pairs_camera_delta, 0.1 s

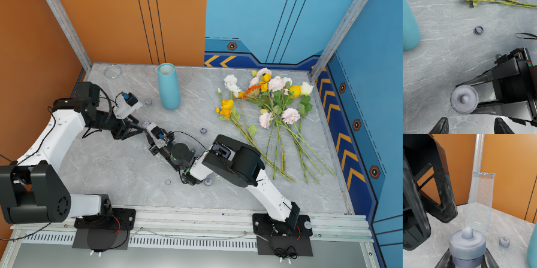R -195 -22 834, -68 -70 22, 73 -63 26, 25. L -223 -27 793, 66 12 74, 50 66 -56, 43. Camera 837, 2 -51 -86

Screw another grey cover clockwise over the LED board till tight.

R: position x=-1 y=+2 z=-2 rotation rx=+0.1 ry=-0.3 rz=-0.7 grip=-25 | L: position x=+10 y=-19 z=-16 rotation rx=+11.5 ry=+11.0 rz=-4.0 grip=+1
